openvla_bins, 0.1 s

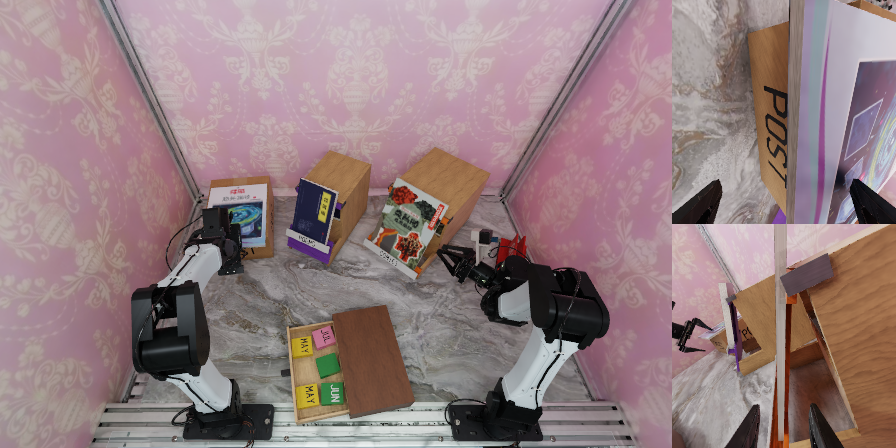R 302 75 909, -74 -50 44, 62 -26 74, 32. L -296 74 951, -8 7 99, -10 -99 6, 91. Camera 885, 0 -63 -77

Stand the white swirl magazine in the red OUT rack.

128 128 128 128 128 128 91 128 128 128 128 128 128 254
